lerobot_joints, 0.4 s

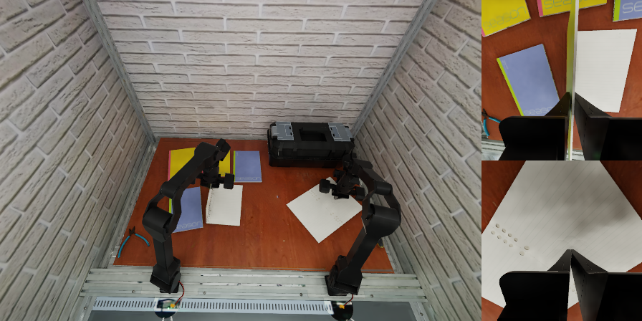R joints -14 113 80 -57 0 0, 352 -393 39, 1 0 -100, -25 -97 0, 0. L joints -24 108 97 -78 -8 -21, 335 180 142, 8 12 -99, -6 -99 -13, 1. Camera -122 52 890, 63 0 -78, 1 -100 1
{"right_j1.pos": -13.9, "right_j2.pos": 112.5, "right_j3.pos": 80.4, "right_j4.pos": -56.9, "right_j5.pos": 0.1, "right_j6.pos": 0.1, "right_grip.pos": 0, "left_j1.pos": -24.3, "left_j2.pos": 107.8, "left_j3.pos": 97.1, "left_j4.pos": -78.1, "left_j5.pos": -8.1, "left_j6.pos": -20.5, "left_grip.pos": 2}

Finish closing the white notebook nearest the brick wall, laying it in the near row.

{"right_j1.pos": -13.9, "right_j2.pos": 112.5, "right_j3.pos": 80.3, "right_j4.pos": -56.9, "right_j5.pos": 0.1, "right_j6.pos": 0.1, "right_grip.pos": 0, "left_j1.pos": -26.5, "left_j2.pos": 109.2, "left_j3.pos": 97.9, "left_j4.pos": -78.7, "left_j5.pos": -10.6, "left_j6.pos": -22.5, "left_grip.pos": 0}
